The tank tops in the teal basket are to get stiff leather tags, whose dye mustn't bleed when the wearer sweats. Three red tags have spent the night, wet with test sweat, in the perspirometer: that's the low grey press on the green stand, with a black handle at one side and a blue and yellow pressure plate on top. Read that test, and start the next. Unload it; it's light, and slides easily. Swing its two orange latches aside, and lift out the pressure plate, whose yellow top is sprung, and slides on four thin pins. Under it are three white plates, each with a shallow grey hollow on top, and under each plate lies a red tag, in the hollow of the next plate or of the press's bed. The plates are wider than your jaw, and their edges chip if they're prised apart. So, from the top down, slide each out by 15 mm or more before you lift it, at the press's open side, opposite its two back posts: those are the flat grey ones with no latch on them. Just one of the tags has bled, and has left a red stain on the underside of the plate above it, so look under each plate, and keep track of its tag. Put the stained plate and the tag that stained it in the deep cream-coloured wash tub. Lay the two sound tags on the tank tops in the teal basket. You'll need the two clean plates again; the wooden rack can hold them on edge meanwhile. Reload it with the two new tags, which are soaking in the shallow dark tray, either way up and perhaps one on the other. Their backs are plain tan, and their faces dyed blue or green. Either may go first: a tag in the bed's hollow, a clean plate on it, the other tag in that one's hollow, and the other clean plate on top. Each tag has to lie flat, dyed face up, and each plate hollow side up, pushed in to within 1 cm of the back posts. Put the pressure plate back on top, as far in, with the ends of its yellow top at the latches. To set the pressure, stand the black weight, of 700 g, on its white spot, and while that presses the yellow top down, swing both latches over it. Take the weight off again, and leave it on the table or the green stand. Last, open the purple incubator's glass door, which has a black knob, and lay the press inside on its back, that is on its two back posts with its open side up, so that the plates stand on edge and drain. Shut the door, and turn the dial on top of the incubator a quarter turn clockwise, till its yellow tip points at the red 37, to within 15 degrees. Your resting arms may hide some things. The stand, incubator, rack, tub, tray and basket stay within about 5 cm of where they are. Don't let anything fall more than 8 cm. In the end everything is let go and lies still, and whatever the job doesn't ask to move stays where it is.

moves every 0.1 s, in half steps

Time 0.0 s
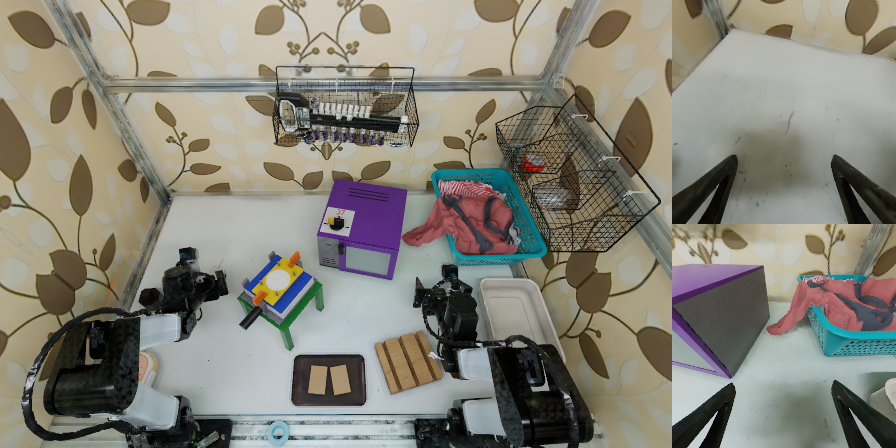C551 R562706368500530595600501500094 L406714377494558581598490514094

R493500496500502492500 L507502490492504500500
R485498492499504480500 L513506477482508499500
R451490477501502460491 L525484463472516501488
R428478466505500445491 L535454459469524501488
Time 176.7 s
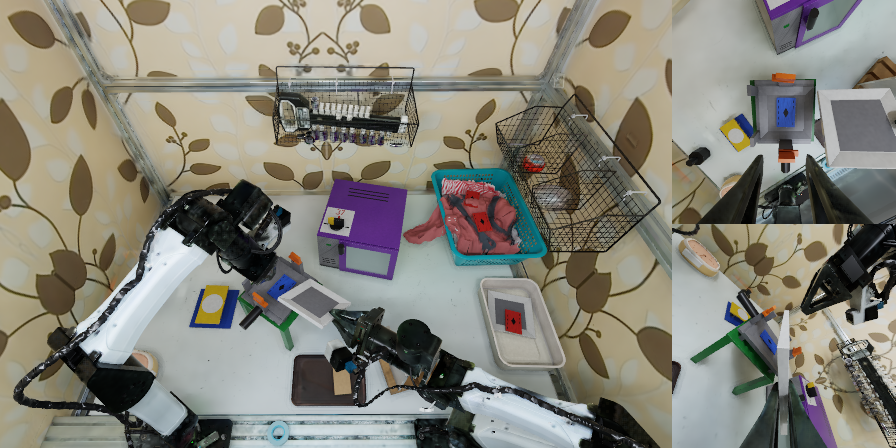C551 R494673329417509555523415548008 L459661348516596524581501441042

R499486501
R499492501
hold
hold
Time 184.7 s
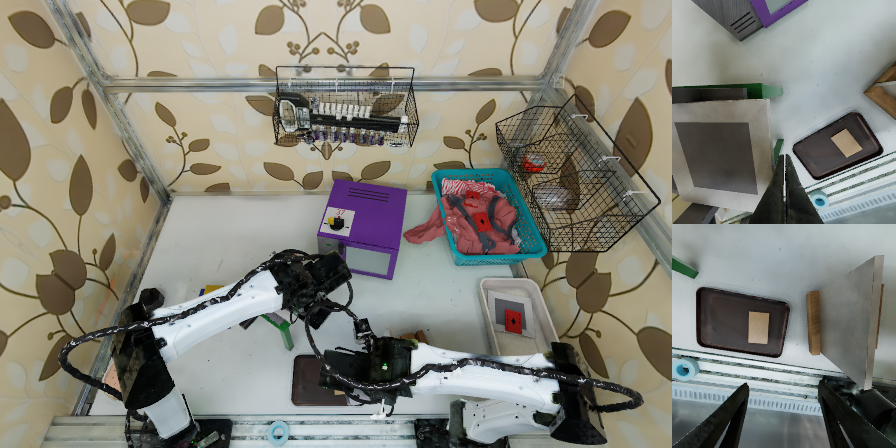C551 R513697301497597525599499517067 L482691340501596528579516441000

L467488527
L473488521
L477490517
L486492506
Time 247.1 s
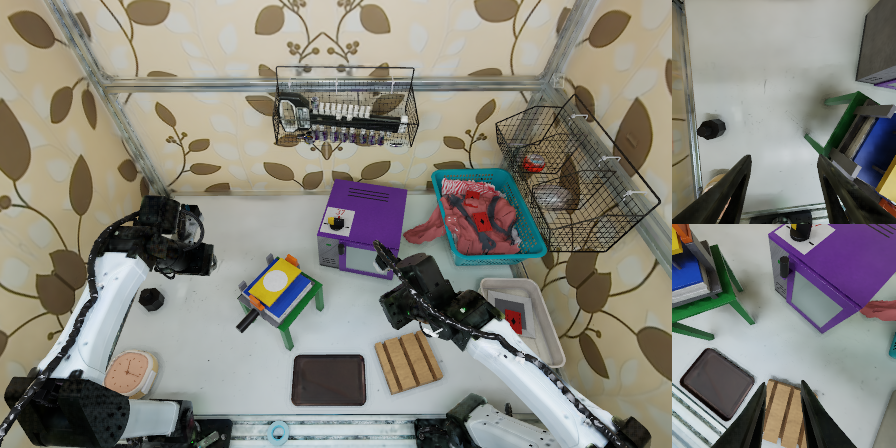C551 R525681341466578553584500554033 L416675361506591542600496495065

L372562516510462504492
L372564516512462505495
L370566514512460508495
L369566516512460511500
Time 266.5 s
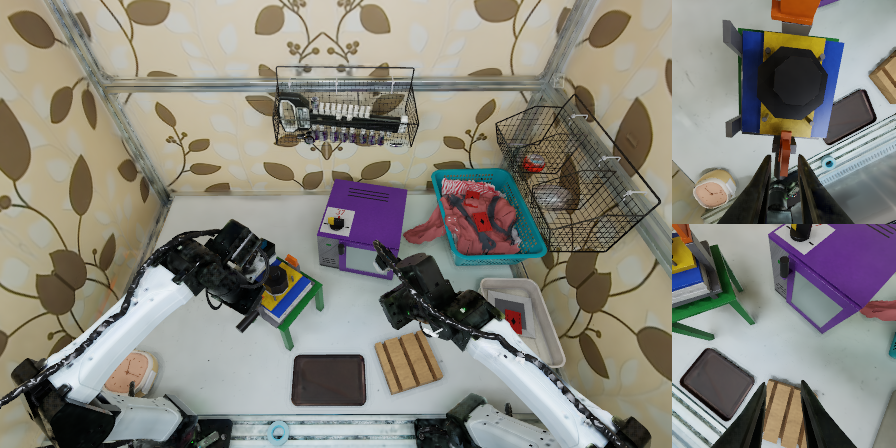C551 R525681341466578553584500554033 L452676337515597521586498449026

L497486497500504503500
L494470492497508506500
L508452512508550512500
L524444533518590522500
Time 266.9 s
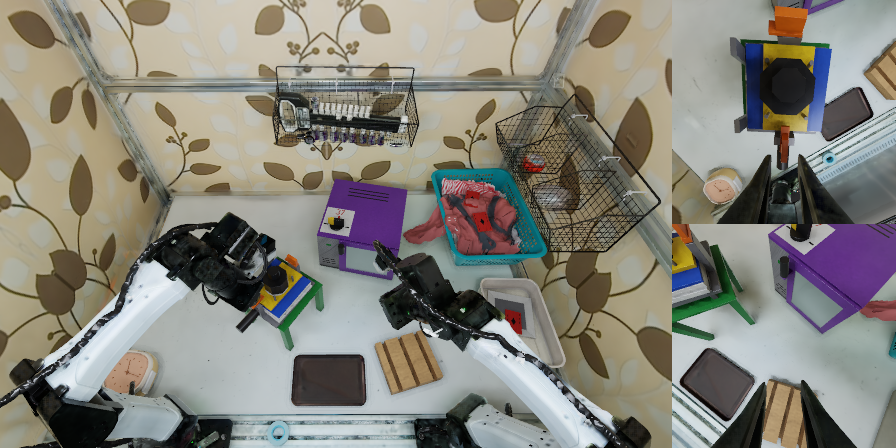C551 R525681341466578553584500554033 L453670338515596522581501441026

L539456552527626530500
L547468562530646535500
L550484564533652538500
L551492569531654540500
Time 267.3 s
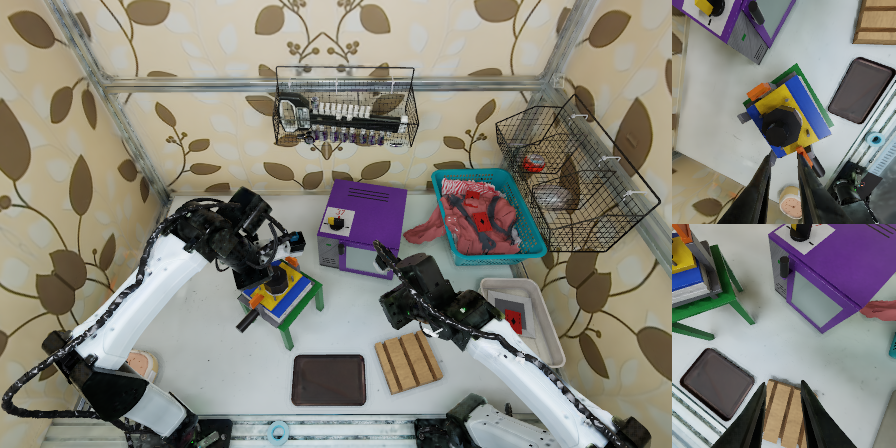C551 R525681341466578553584500554033 L460665349517595525527519406026

L551504569531650540500
L554510571530646538500
L547518562526624534500
L542520555521604527500
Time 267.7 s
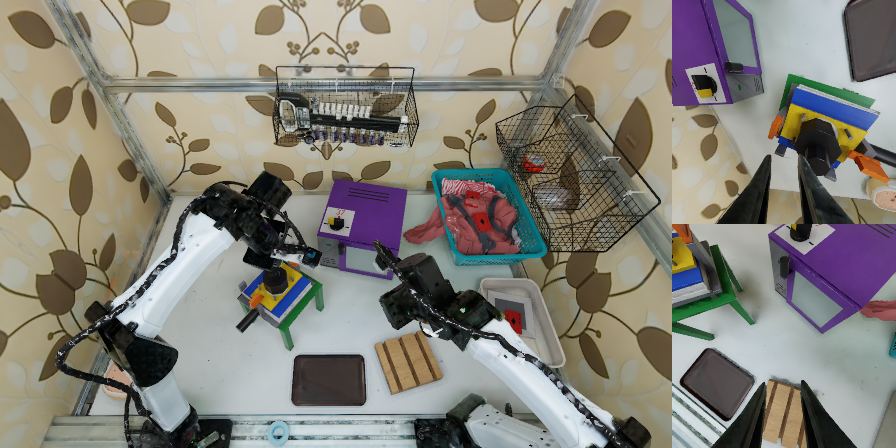C551 R525681341466578553584500554033 L467667359517595525462529412026

L530514538515572519500
L525508529510548512500
L516504518506526505500
L512504511503512503500
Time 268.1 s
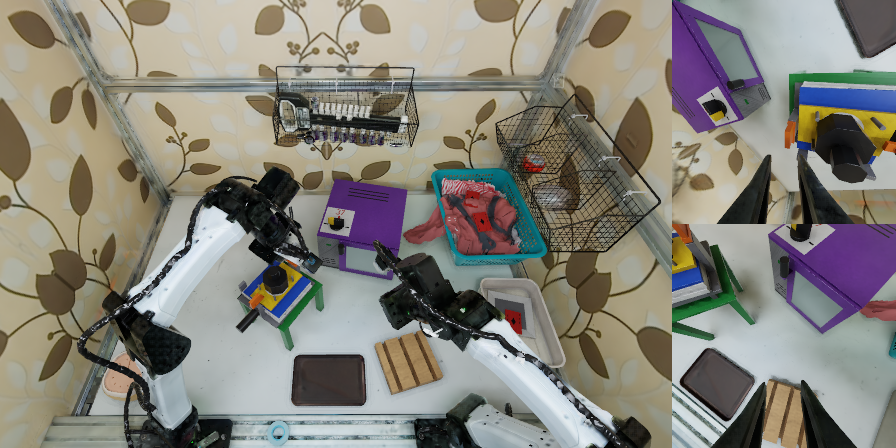C551 R525681341466578553584500554033 L470668363517595525442531425026

L507506504501506501500
L507506504
L507506504
L507506504
L506506505
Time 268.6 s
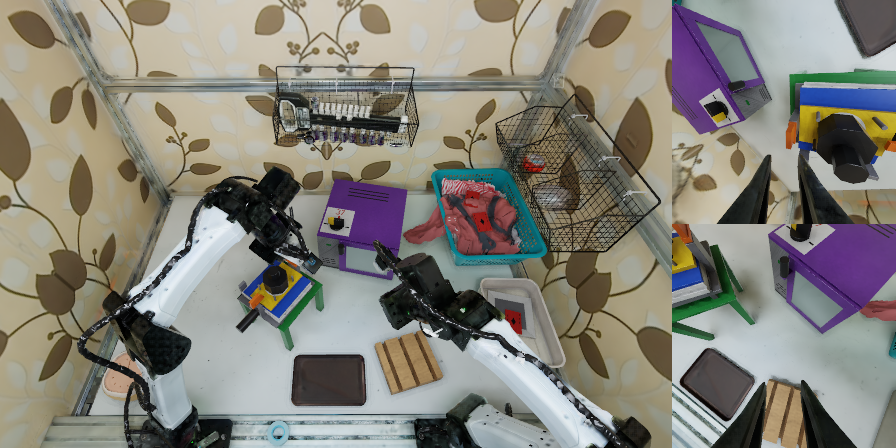C551 R525681341466578553584500554033 L471668363518595525440531426026

L504506504
L503504503
hold
hold
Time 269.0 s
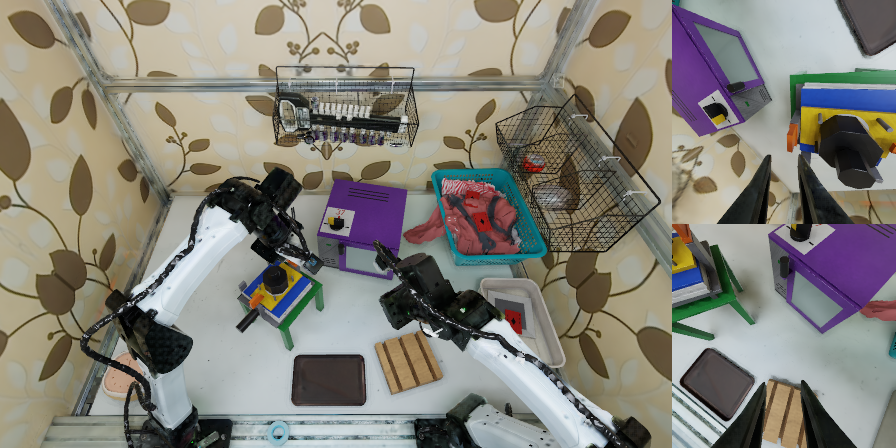C551 R525681341466578553584500554033 L471669364518595525440531426026

hold
L505506507503498497500
L506512514505496494500
L508528512505496494500
L502536507504496496500
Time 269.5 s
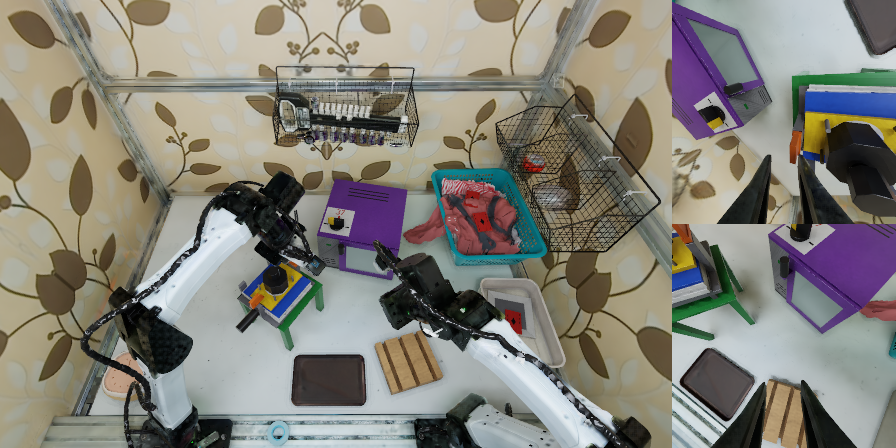C551 R525681341466578553584500554033 L472674365517595525440530426026

L497524500504496496500
L494508497505496494500
L494492495505496494500
L493488493503496497500
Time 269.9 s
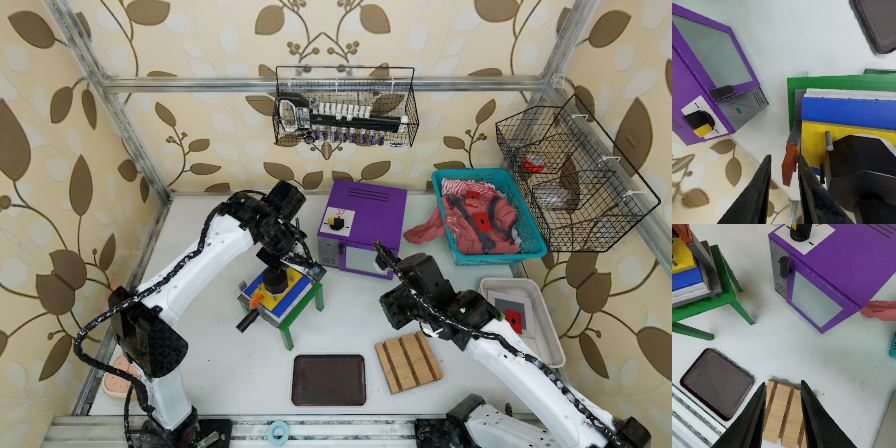C551 R525681341466578553584500554033 L472678365518595525440530426026

L494488495
L493488493
L493488493501496496483
L493488493501496496483
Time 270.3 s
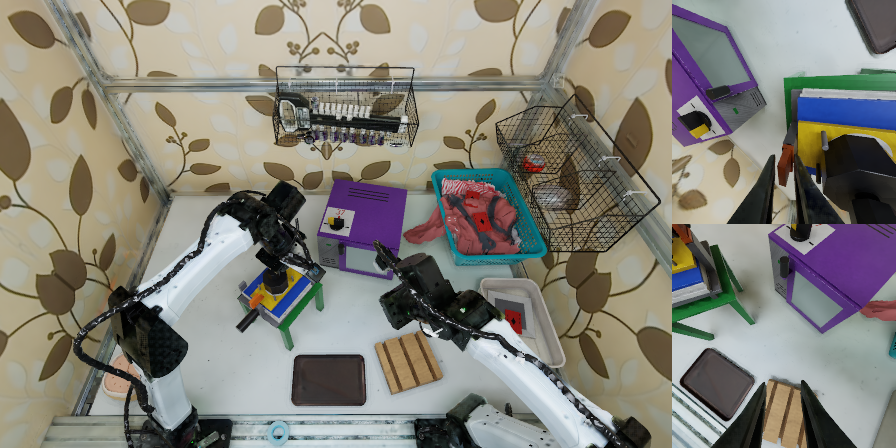C551 R525681341466578553584500554033 L471678364517596524439529426016

L496486499504496496492
L500486500504496496495
L500486500504496496495
L500486500504498496495
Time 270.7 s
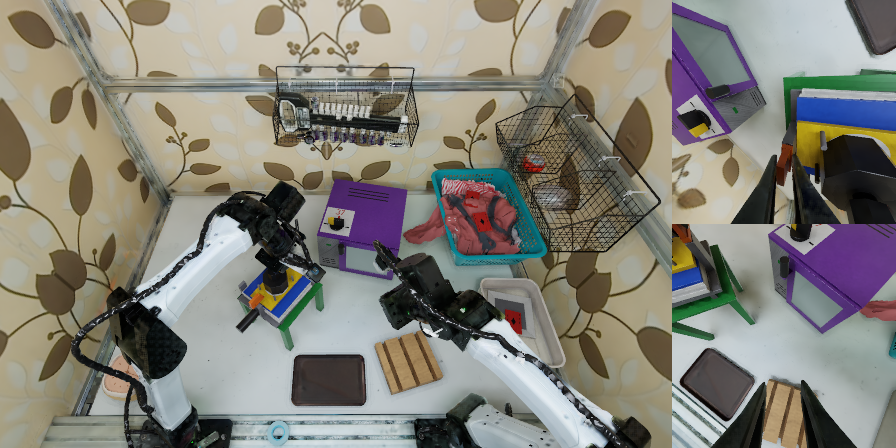C551 R525681341466578553584500554033 L471678364517596524440529425014

L500488500500480492505
L501488501495464487500
L501490501489434479500
L504492501483412471500
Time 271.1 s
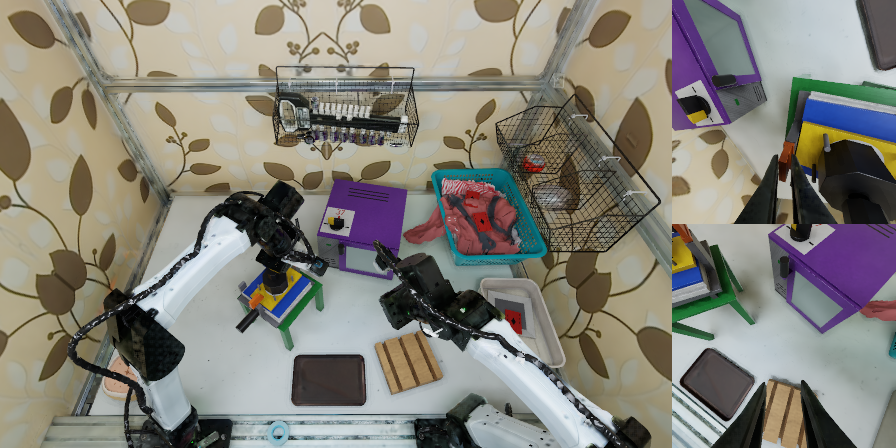C551 R525681341466578553584500554033 L471677364517595526458531415012

L501494499480400468500
L501496499479396467500
L504498498479394467500
L504498498476394467500
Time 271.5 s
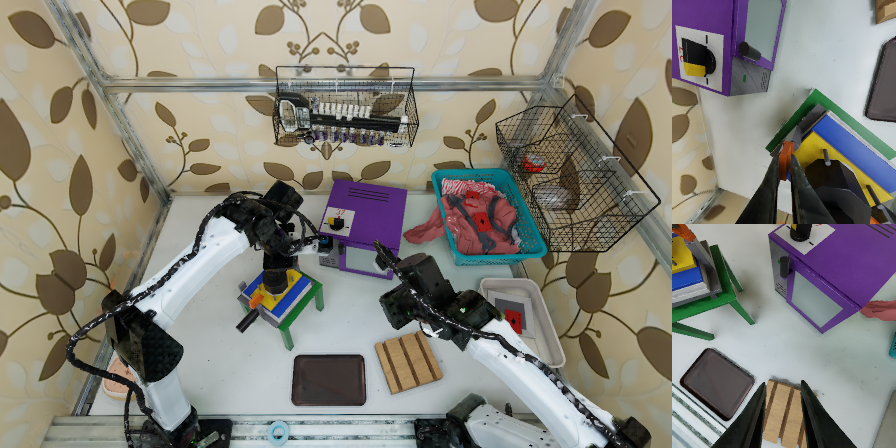C551 R525681341466578553584500554033 L471676364518595527509525404010

L501500499476394467514
L501502499477396468500
L503504497476398470494
L501510496475400471486
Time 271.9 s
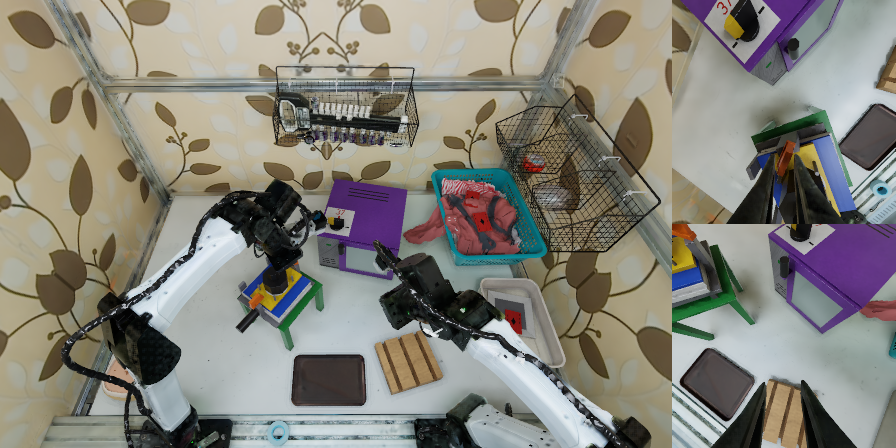C551 R525681341466578553584500554033 L472674365519594529559512420014

L500514497475412477492
L497516497477426481500
L497516497481450488500
L498516496487468493500
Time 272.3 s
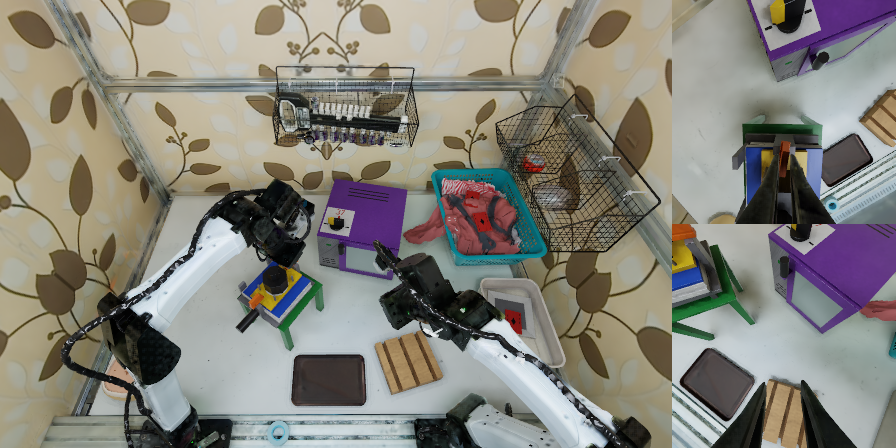C551 R525681341466578553584500554033 L472674365519594529584500445010

L501516496490486499500
L501516496493496502500
L498516496493500505516
L498516496493502505516
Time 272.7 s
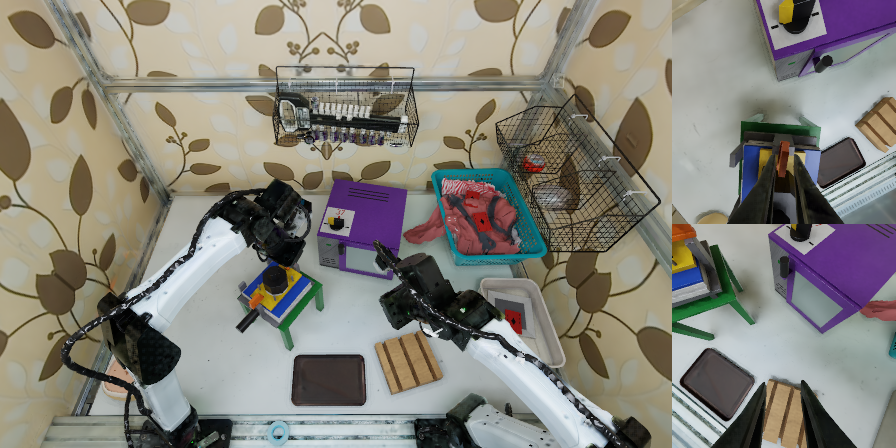C551 R525681341466578553584500554033 L472674365519594528586498449021

L498516496493502505509
L498514496495502506500
L499514499496502504500
L499512501
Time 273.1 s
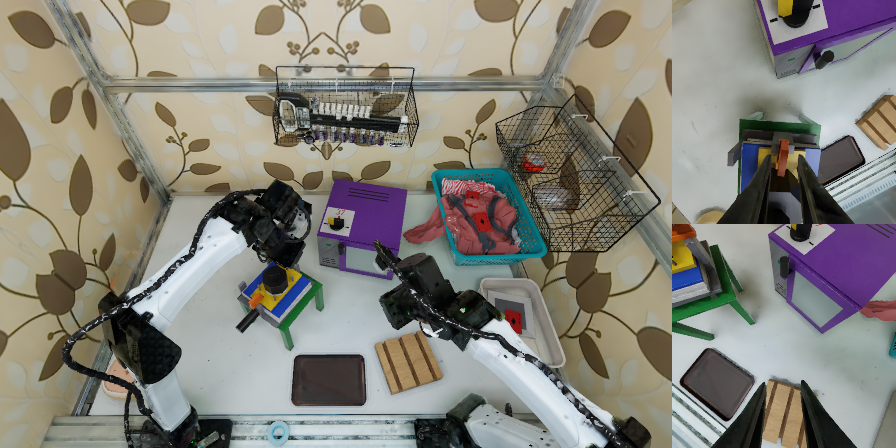C551 R525681341466578553584500554033 L471675364519594527586497449026

L496498496496502504500
L491484489493504507500
L482450475496510507500
L473426462499516507500
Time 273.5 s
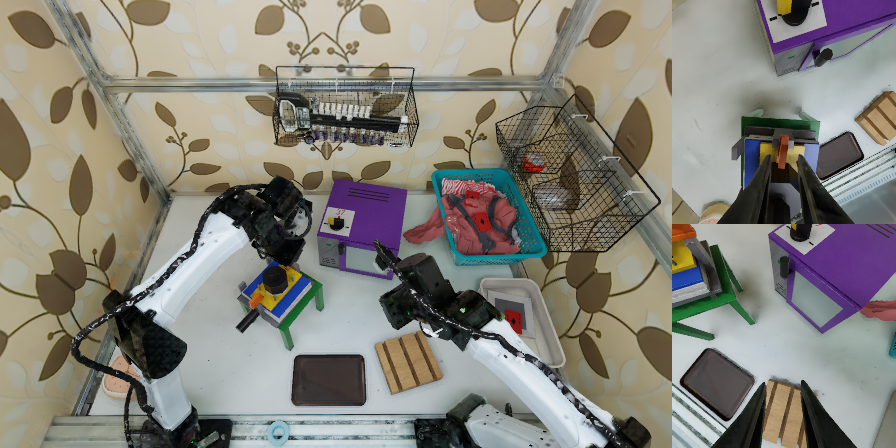C551 R525681341466578553584500554033 L471672363517595525585498448026

L462428449509520502511
L456440444515520498511
L455466445517514494517
L464478456519506488512
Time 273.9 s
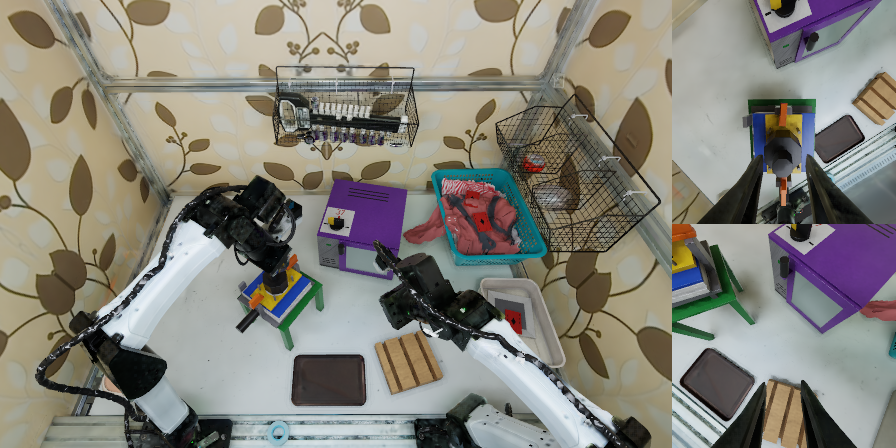C551 R525681341466578553584500554033 L465665354519594527581501441045

L476492473514502488510
L482500484510500493500
L491498498507500495500
L496494502507502495500
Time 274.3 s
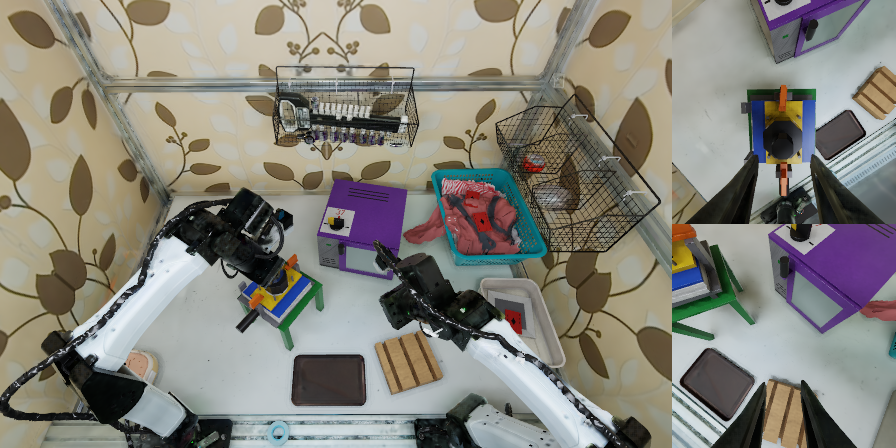C551 R525681341466578553584500554033 L462666350521594529581500441051

L499490504507502495500
L499490504507502495500
L497490503507500495500
L497490503506500497500
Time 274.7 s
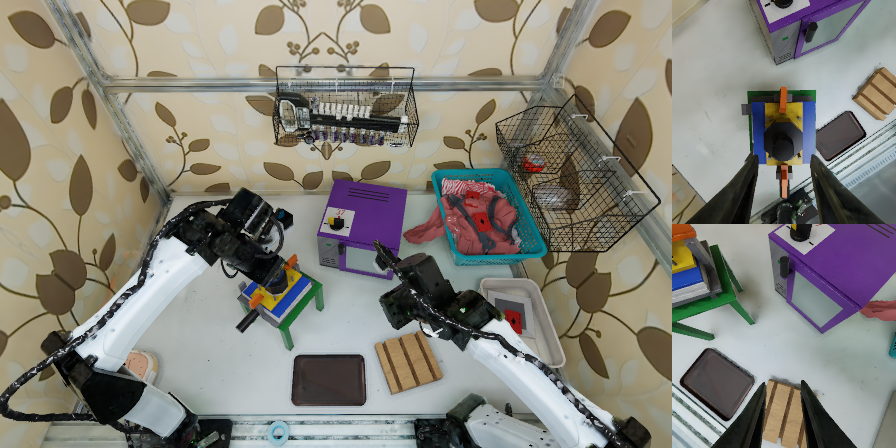C551 R525681341466578553584500554033 L462666351521593529581500441051

L496490502506500497500
L499492501
L500496500
hold
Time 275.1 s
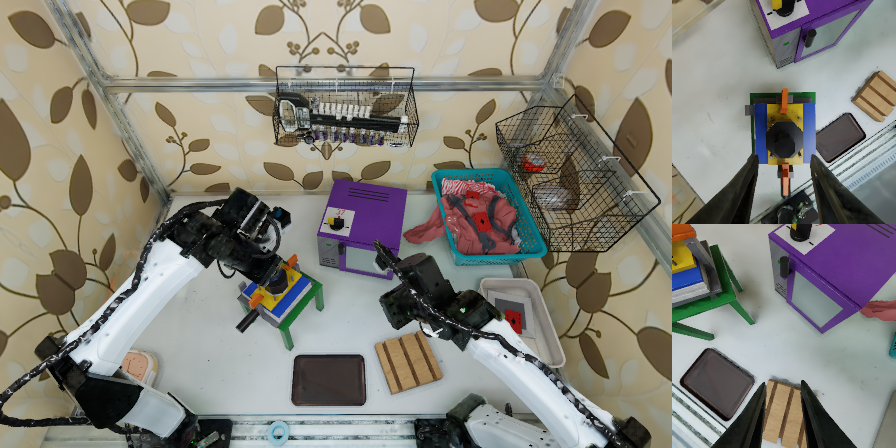C551 R525681341466578553584500554033 L461664351523592532581500441051

hold
hold
L503510506501500499500
L507516510
L509528514503498497500
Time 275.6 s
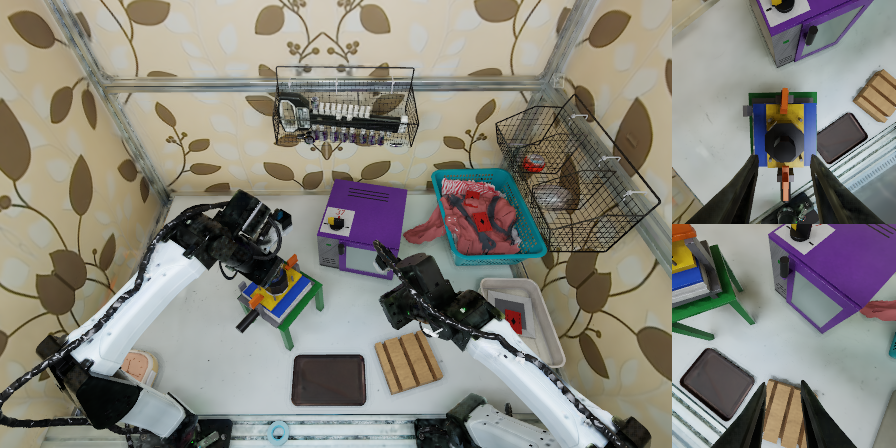C551 R525681341466578553584500554033 L462667351523592531581500441051

L511532515
L507530510
L505520507501498499500
L504506504
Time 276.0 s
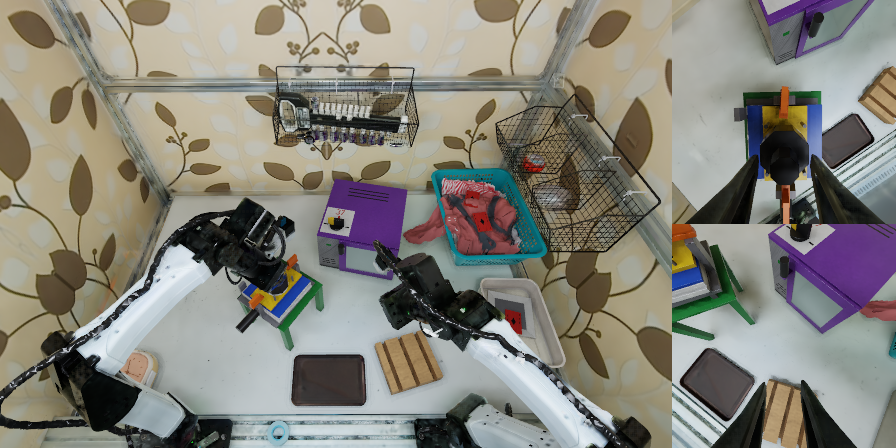C551 R525681341466578553584500554033 L462672352522593531580500441051

L501498501
hold
hold
L500498500500498500460
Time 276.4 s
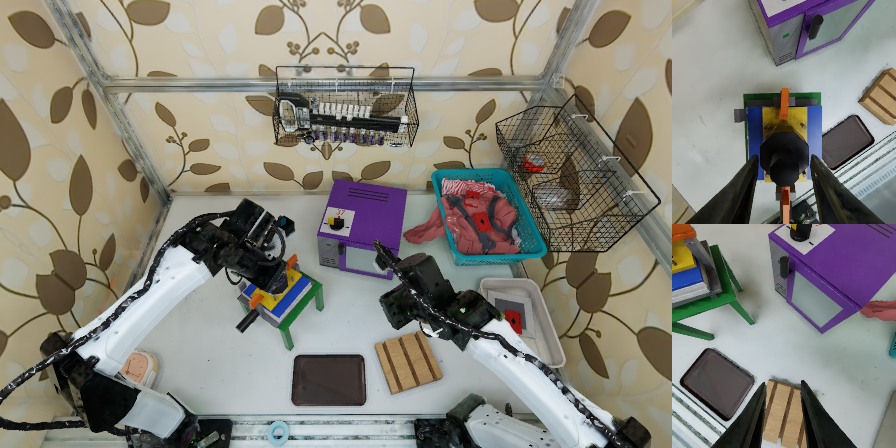C551 R525681341466578553584500554033 L462672352523592531580500441042

L500498500500498500460
L500498500500498500468
L500498500500498500476
L500498500500498500476
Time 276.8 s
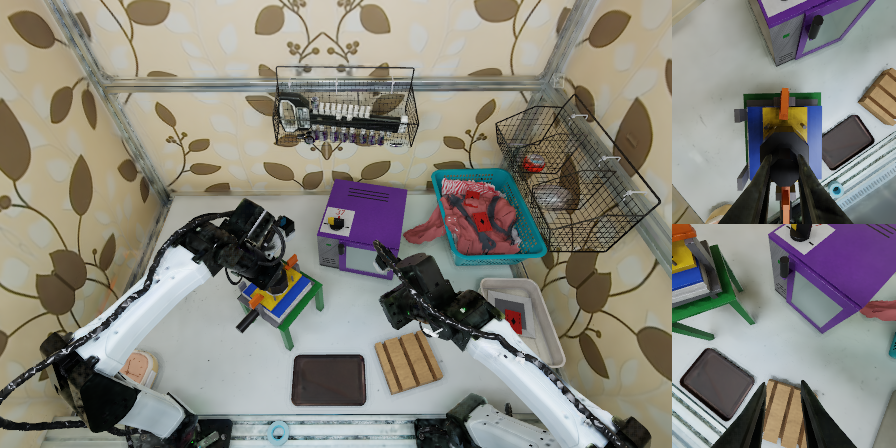C551 R525681341466578553584500554033 L462672352523592531581500441025

L500498500500498500476
L495488493497498503490
L491476489494498503490
L487452491494498503490
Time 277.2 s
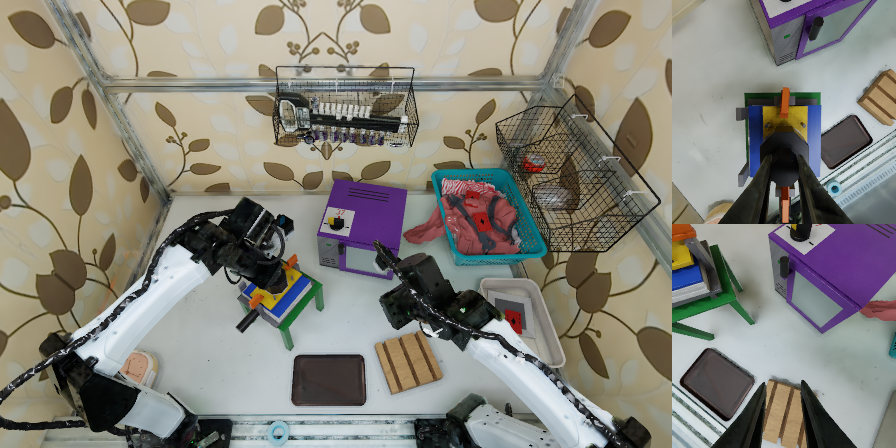C551 R525681341466578553584500554033 L462670352522592531581500442025

L484434494496498504490
R496500516497510500500 L457432512503492503490
R491498530497522500500 L431428537515484498490
R470496565493542499500 L404430564529476492490
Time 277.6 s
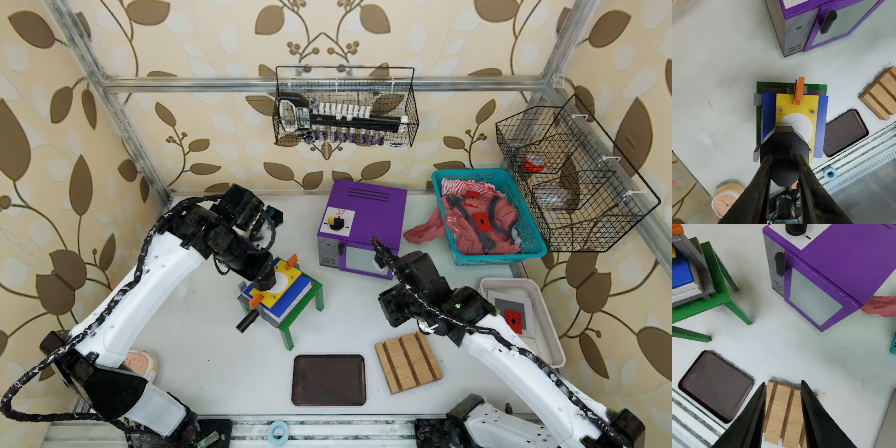C551 R524682344470580552587501549033 L454666353517595527585499448025

R453488593493558499500 L391432574538472491490
R434486613491566498500 L391454568541472491490
R434492616493572496500 L395478564541472494490
R440496607494568495500 L410516553535474494490
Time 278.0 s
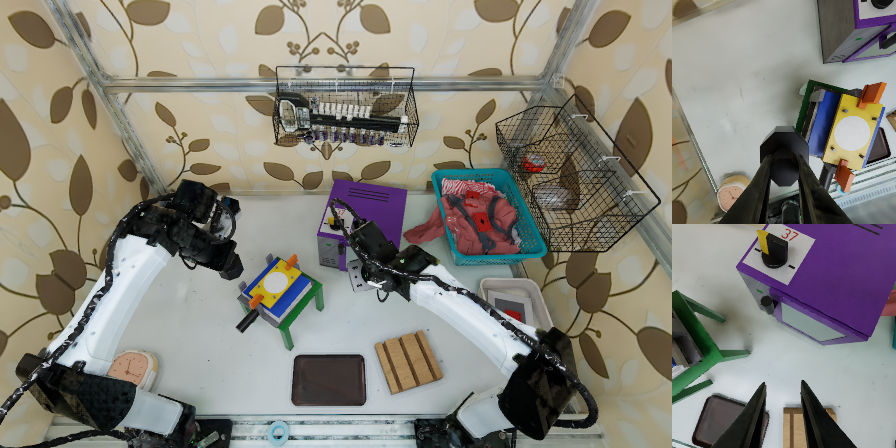C551 R511681362485583553597501524033 L434668358511593535594502467025

R446500594495562493500 L423538554529474494490
R462502574497550494500 L440552551529478494490
R471504558500540494500 L451554550529478494490
R485504535500526494500 L457554550531478493490
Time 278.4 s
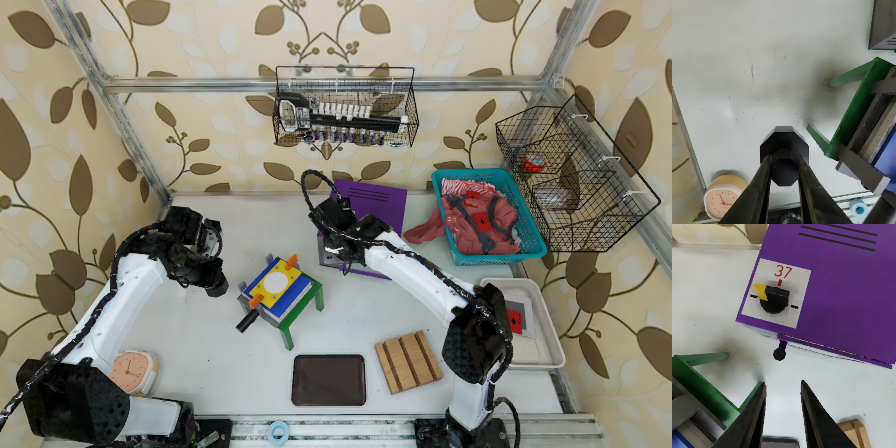C551 R502681375496584554600502504033 L423684357505595532598502480025

R488502525500516494500 L458554551532476494490
R496504510500510494500 L456556554532474494490
R503504503500506494500 L454560556532474497490
R507508498498506493500 L459554554532478497490
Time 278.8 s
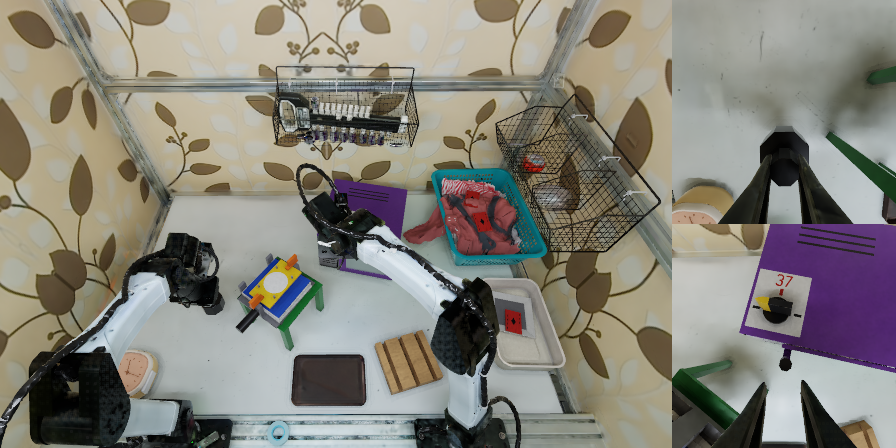C551 R499681378499584555600502499033 L415706355502595530600499495025

R504506498500504492500 L464550554531482499490
R504506498500504492500 L478536553528490502490
R503506500501504493500 L490524553526496502490
R503506500 L495508553523500502490
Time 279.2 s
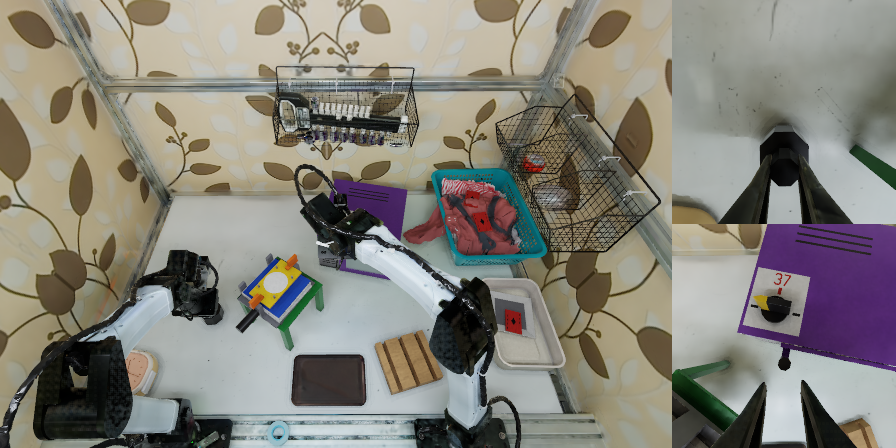C551 R500681378501584555600500498033 L412716354500595532600499501025

R503504500 L496504548521500500490
R503502500 L496504534514500502490
L497504521510500501490
L496504516
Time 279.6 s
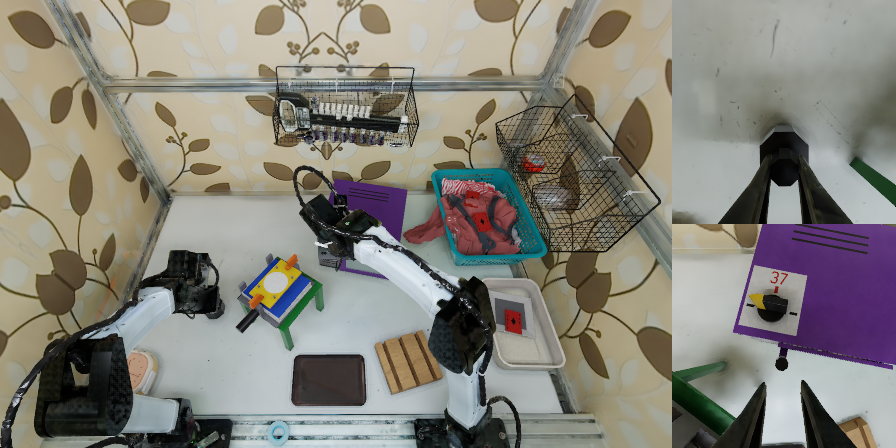C551 R500682378503584555600499497033 L412717357500593537600499502025

L496504513
L496504513
L496504513
L496504510
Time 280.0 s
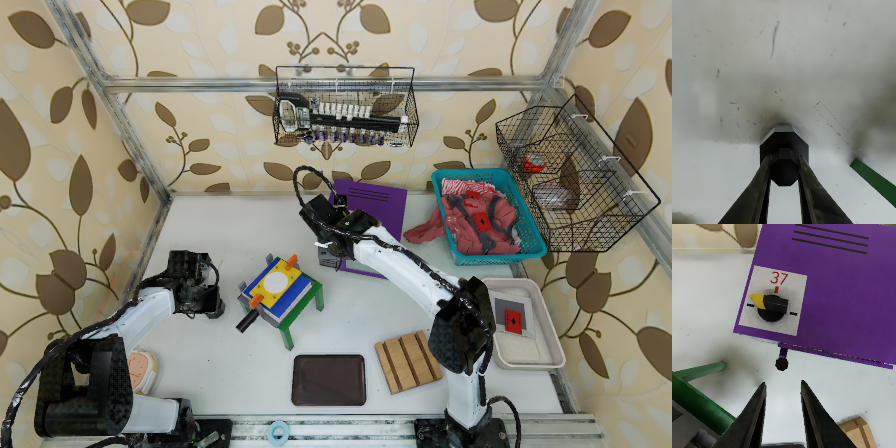C551 R500682378503584555600499497033 L412717358500593537600499502025

L498504511
L496504510
L498504509
L498504509
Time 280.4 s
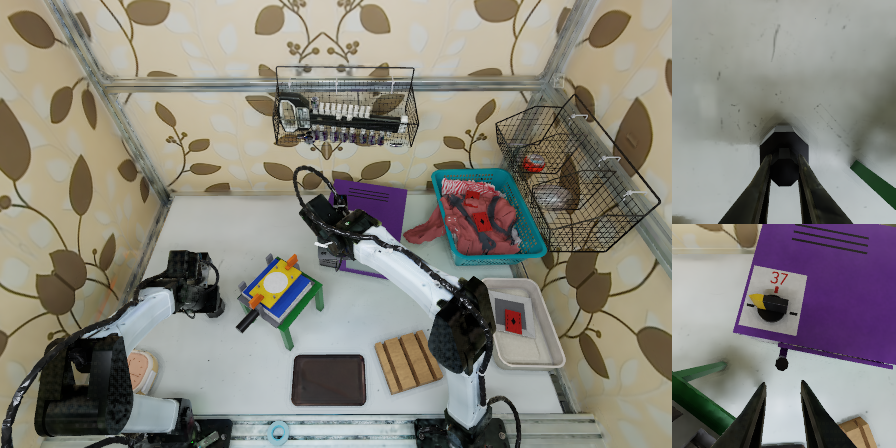C551 R500682378503584555600499497033 L412717358500592538600499502025

L497504506
L499502504
L497504503
L499504501
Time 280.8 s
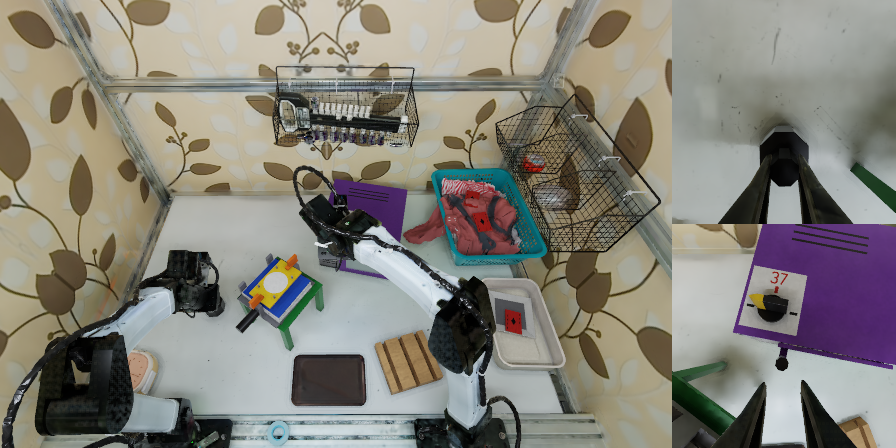C551 R500682378503584555600499497033 L412717359500592539600499502025

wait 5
L500504497
L500504497
R495510512500498503500 L500504497499500501532
R491520522502498504500 L500504497499500501532
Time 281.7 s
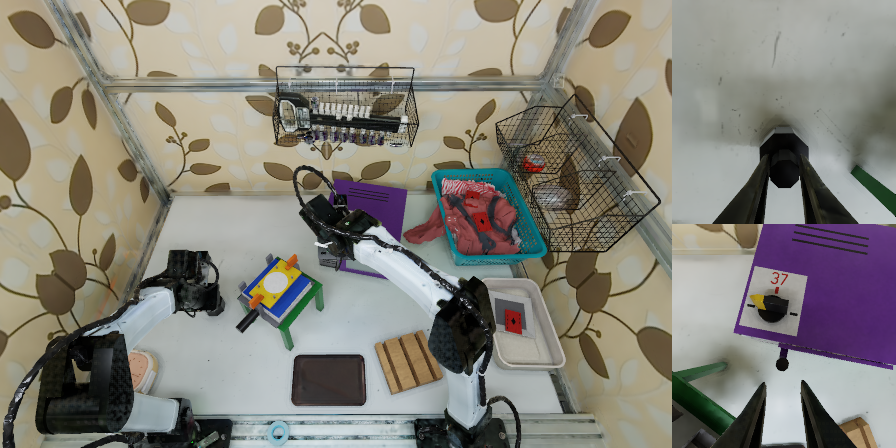C551 R500681378502583555600499497033 L412717360500591540600499502042

R491538530 L500502494496500502526
R494558536 L499500486
R501564528 L501500484494500500500
R509564522496498496500 L501500487
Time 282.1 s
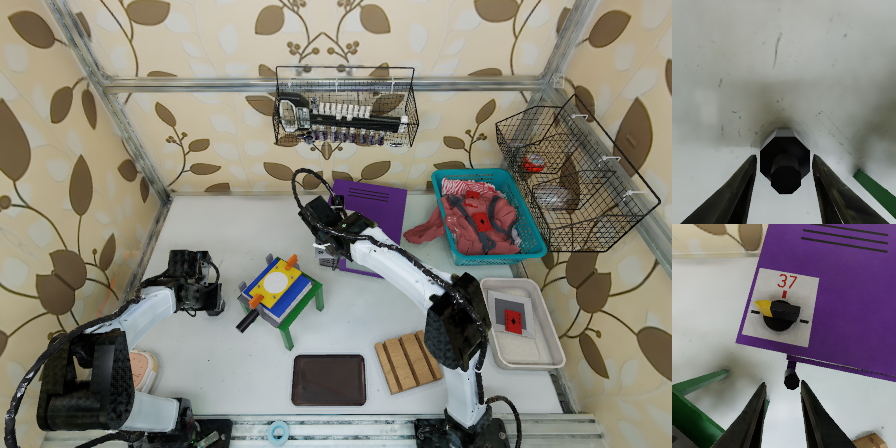C551 R498687382501583556600501497033 L411717360500592540600499502055

R510546512496498496500 L502488480492502500500
R509530505 L502478474489502500500
R509524502 L500442476490502499500
R510524501494500497500 L499410483494504500500
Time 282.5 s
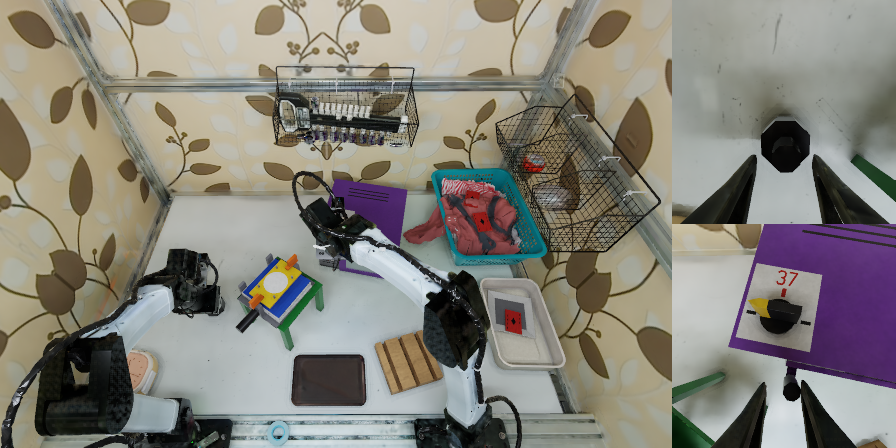C551 R498689383501583556600501497033 L411714357500594535600500502055

R511524500494500497478 L478394485499506499500
R511522500494500497478 L458398478500508497500
R503522500496498499487 L445422471499506499500
R499522499496498499494 L452440472500508497500
